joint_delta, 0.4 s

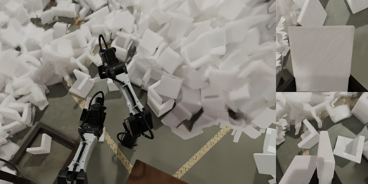R joints -41 66 72 -57 -12 6, 249 -431 276, 61 -25 -75, -60 -77 -23, 15. L joints -71 118 90 -19 -25 16, 241 -232 137, 60 -45 -66, -80 -35 -49, 80. Camera -165 30 1133, 20 -43 -88, -91 -41 0

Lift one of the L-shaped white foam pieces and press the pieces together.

R383561529760685495485 L570571569726737515460
